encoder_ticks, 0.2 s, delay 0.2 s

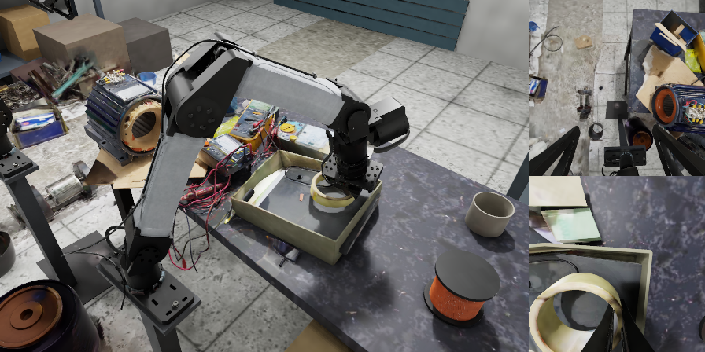R joints -30 114 87 -46 -10 -37, 397 -497 67, 33 1 -95, 13 -99 3, 10. L joints 12 78 97 -83 7 11, 279 341 293, 45 -2 -89, -1 -100 2, 95. Camera -205 -760 635, 59 50 -64, 64 -76 0
1709,3347,3035,1521,1938,1626,10,2187,2931,3147,1101,2124,2175,95

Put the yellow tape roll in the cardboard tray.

1715,3358,3030,1547,1955,1633,3,2187,2931,3147,1101,2124,2175,95
